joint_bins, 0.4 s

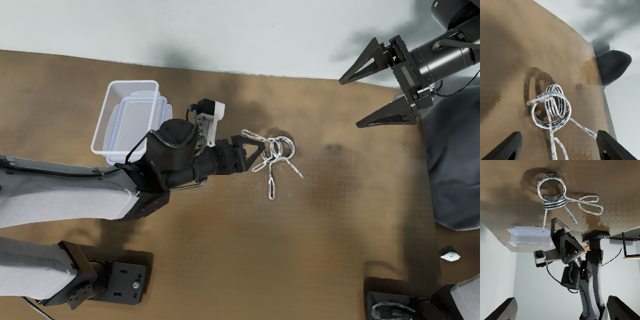R joints 5 113 103 -92 -50 73, 326 -148 206, -20 76 -61, -96 -27 -1, 83. L joints -40 94 26 43 13 -53, 284 30 78, 53 -73 -44, -21 -61 76, 72. Camera 52 -1 565, 39 9 -92, 10 -99 -5

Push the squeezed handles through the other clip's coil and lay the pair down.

128 128 128 128 128 128 233 138 65 124 68 137 134 203
